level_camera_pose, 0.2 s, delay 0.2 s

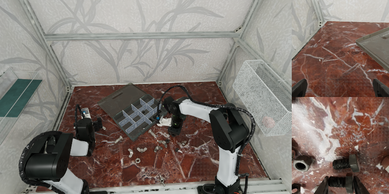R 159 791 433, 2 100 -4, 37 3 93, 35. L -330 735 489, -32 35 88, 95 7 31, 93. Camera 816, 0 74 67, 100 0 0
R540698358502600496537503593035 L418684372468535588595507531093

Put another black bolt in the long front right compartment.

R534683368500600505550496587000
